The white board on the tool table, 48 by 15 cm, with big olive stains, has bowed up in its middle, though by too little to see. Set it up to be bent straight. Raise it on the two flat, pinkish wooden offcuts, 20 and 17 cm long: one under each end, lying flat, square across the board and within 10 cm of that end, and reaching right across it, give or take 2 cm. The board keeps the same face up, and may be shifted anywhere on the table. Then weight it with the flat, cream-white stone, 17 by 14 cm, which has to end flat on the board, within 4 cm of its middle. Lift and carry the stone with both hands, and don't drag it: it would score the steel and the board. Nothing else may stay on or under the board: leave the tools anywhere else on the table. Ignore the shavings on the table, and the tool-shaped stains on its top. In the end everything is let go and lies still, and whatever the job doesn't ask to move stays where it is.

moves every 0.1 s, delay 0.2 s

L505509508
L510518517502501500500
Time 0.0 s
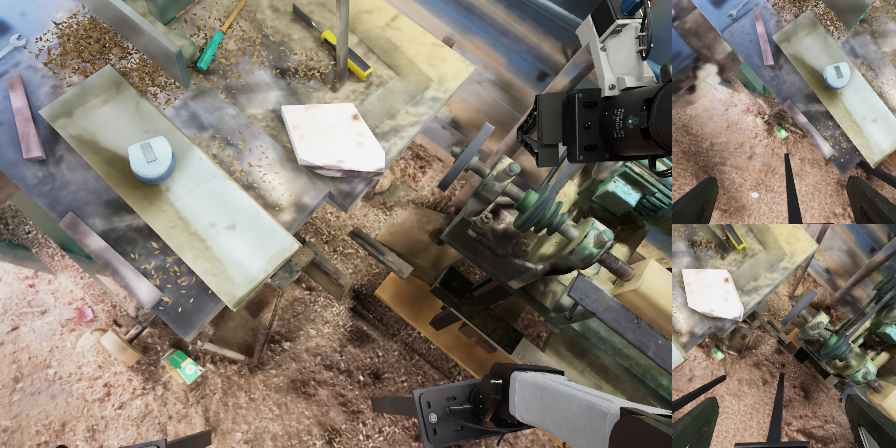C569 R569608319492589545599502515092 L410606292493587548599498517092

L515524524503500500500
L518525524504500500500
L518523523505499500500
L517523522505498501500
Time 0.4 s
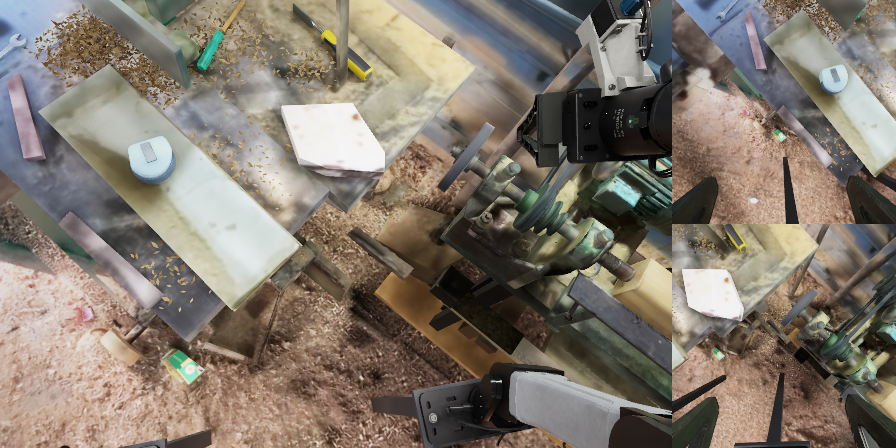C569 R569608319492589545599502515092 L413613298495587550599498514092

L517523523505498501500
L516522523505498501500
L515523524505498500500
L516527525504498500500
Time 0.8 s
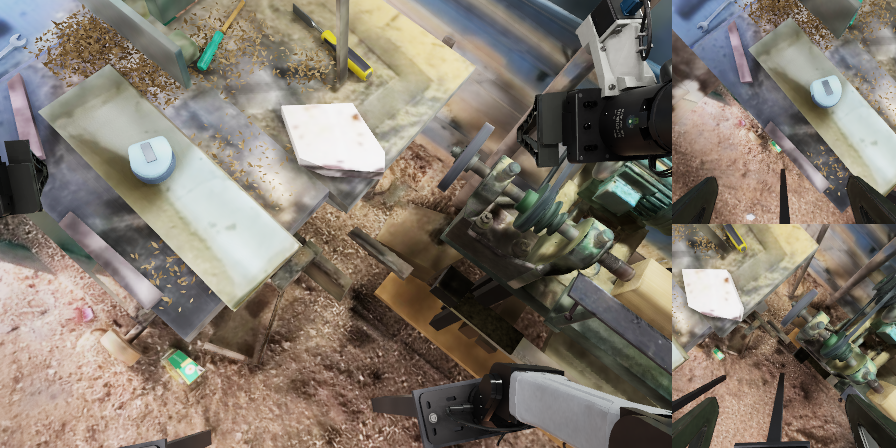C569 R569608319492589545599502515092 L419622307495584554599498512092

L516530525503498500500
L516531525503499501500
L516530526504499501500
L516530525504499501500
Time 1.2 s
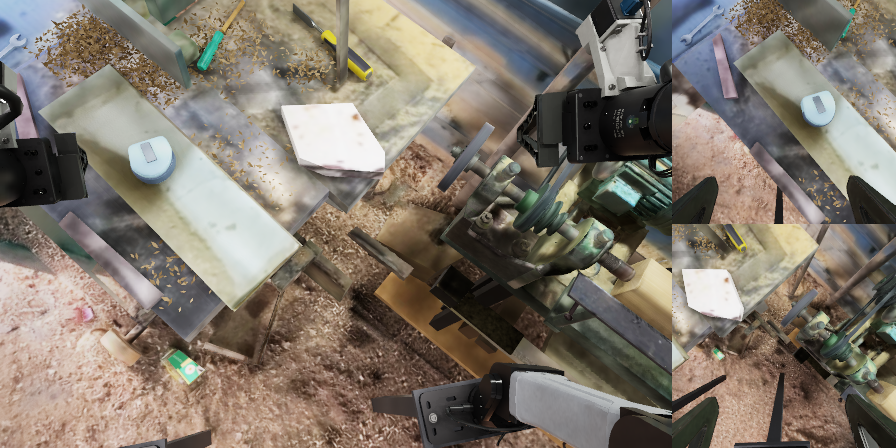C569 R569608319492589545599502515092 L425631316495580560599498511092

L516531525504499501500
L516531525504499501500
L516530525504499501500
L516529524504500501500
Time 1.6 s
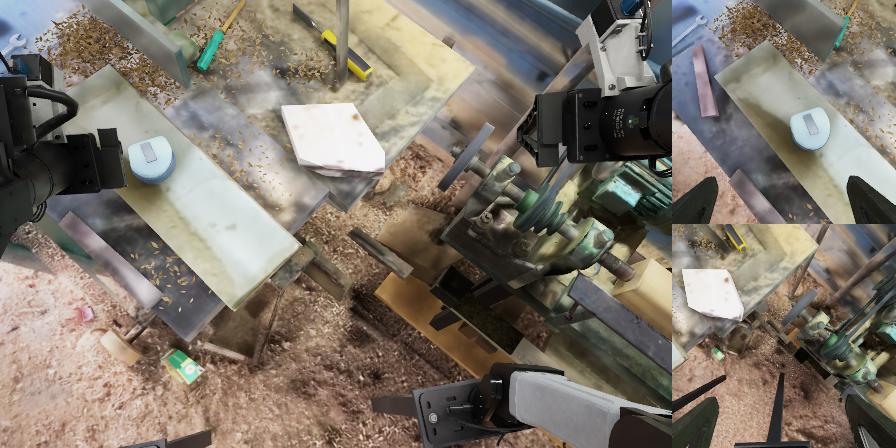C569 R569608319492589545599502515092 L430641326495576565599498510092

L515527521503500501500
L513524518503500501500
L511519515
L509515511502499501500
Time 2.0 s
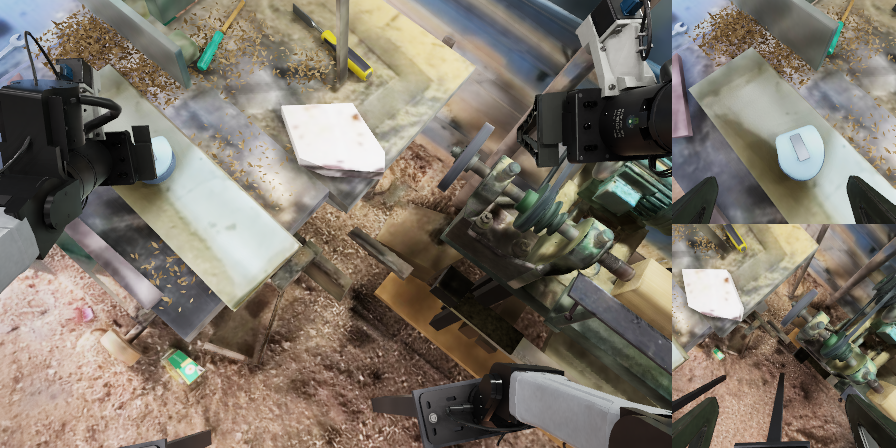C569 R569608319492589545599502515092 L435650334495572569600499508092

L508511509
L507510508502499501500
L506509508
L506509507502500500500
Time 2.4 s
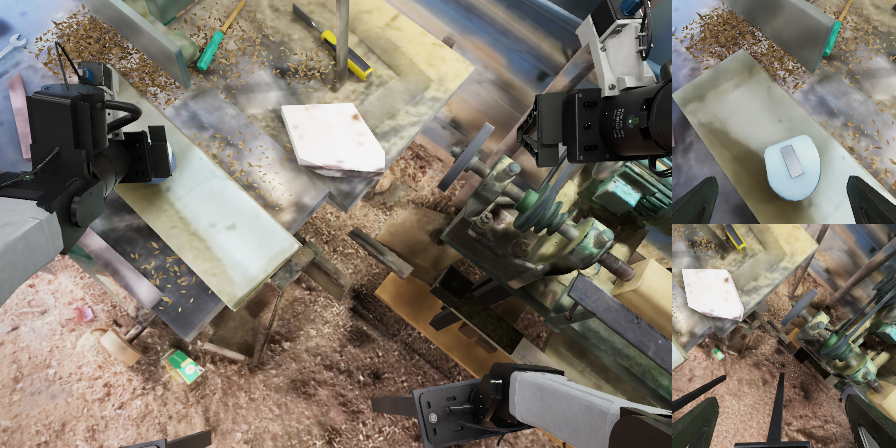C569 R569608319492589545599502515092 L438654338495571571600499508092

L506508507
L506508506
L507508506501500500500
L506506506
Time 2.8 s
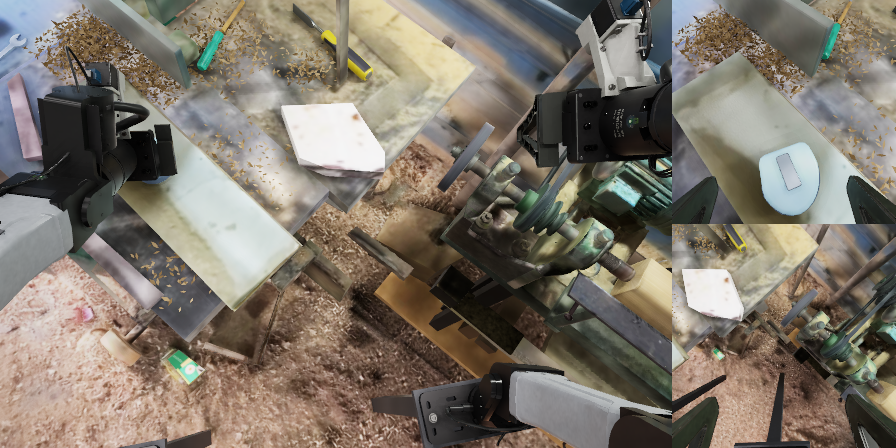C569 R569608319492589545599502515092 L438657340495569572600499508092

L505504504
L504502502
L503501502
L503500502
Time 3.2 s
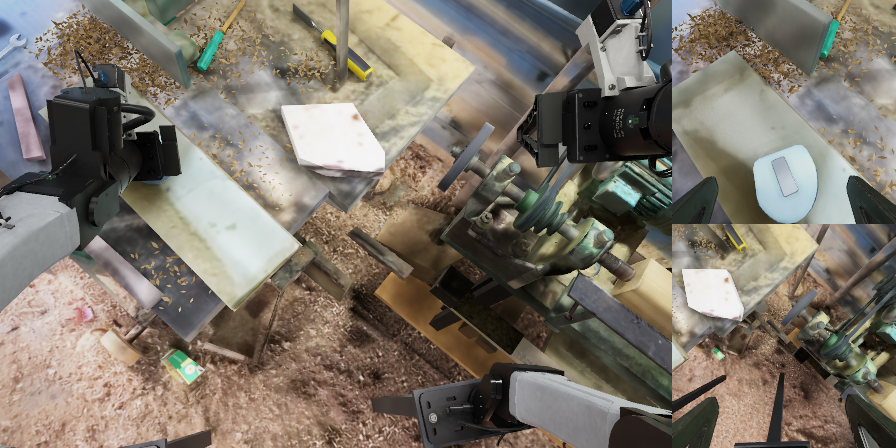C569 R569608319492589545599502515092 L439658341495569572600499508092

L502501501
hold
hold
hold
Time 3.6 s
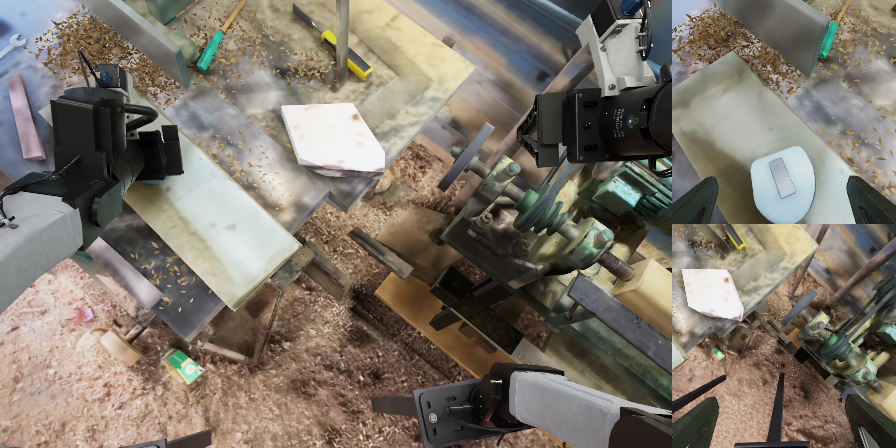C569 R569608319492589545599502515092 L440658341495569572600499508092

hold
L501512501500499501500
L501522502
L500530499499498501500
L498528497
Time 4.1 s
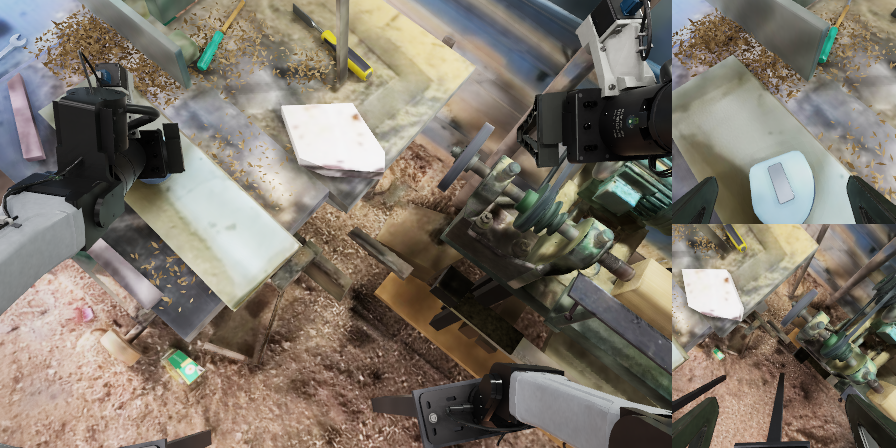C569 R569608319492589545599502515092 L440659342494567574600499508092

L498521498
L499515499
L500513498
L500512498
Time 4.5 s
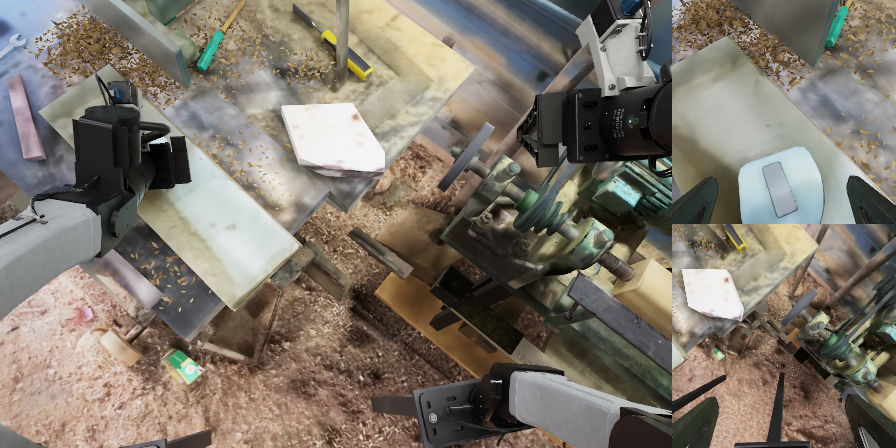C569 R569608319492589545599502515092 L440668342493568573600500510092

L500510498
L499509499
L500509499
L500509499
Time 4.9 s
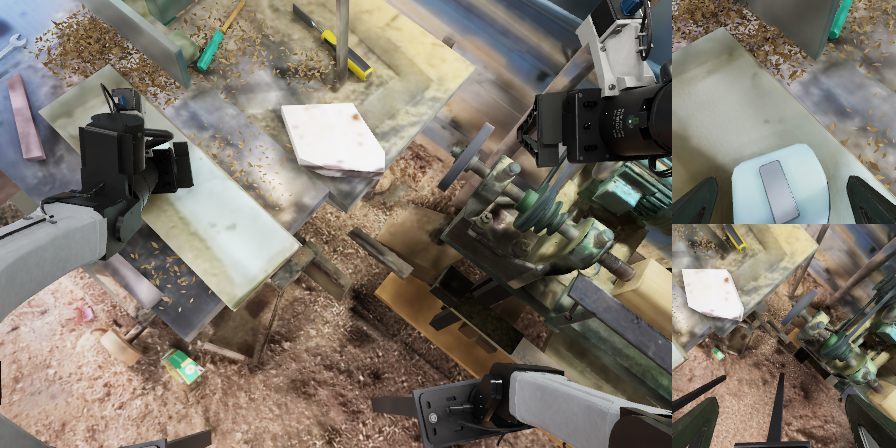C569 R569608319492589545599502515092 L440671342493568573599500510092

L499507498
L499504498
hold
hold
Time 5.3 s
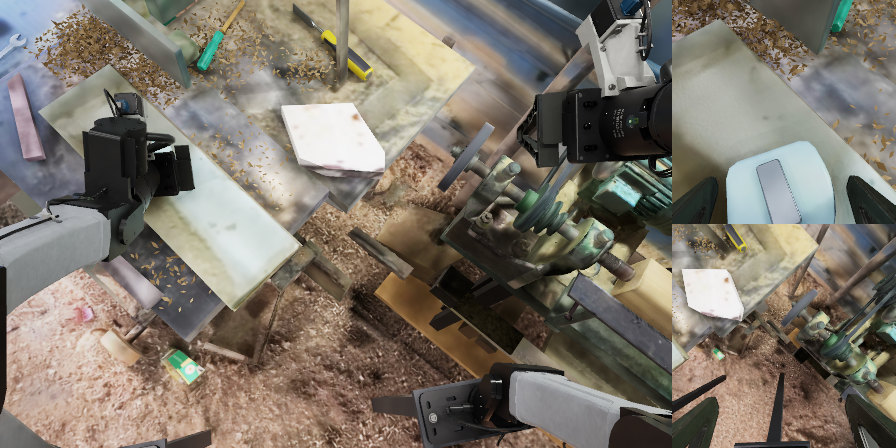C569 R569608319492589545599502515092 L440673342493568573599500510092

hold
L500500499499500500460
L500500500499500500460
L500500500500500500460
L500500500500501500460
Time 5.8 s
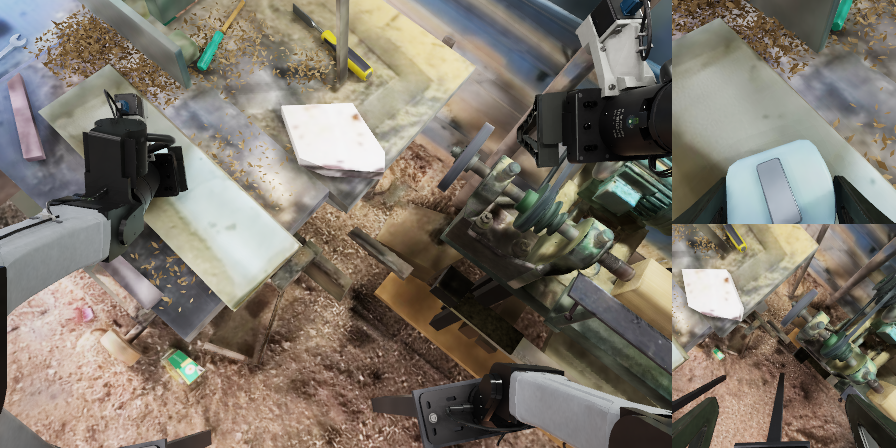C569 R569608319492589545599502515092 L440674342492568573599500510069

L500500500499501500460
L500500500499501500460
L500488500
L500477500
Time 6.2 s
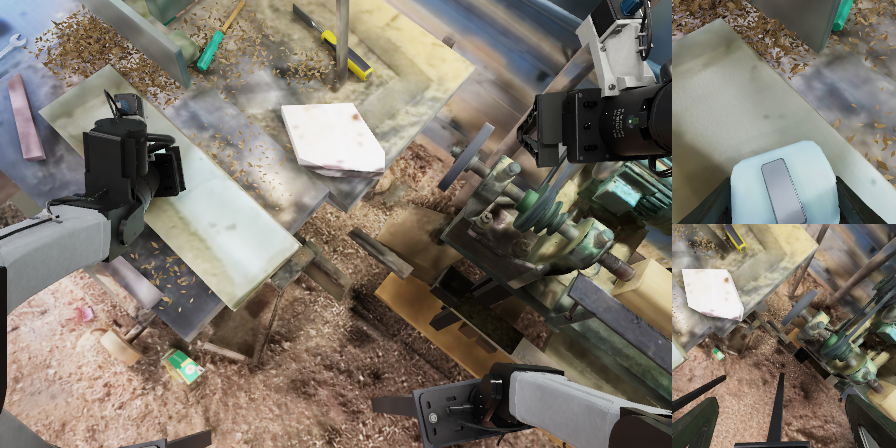C569 R569608319492589545599502515092 L440674342492568573599500510066

L491469510501499499490
L483463523503498499490
L486464526506498498490
L479464536508498499490
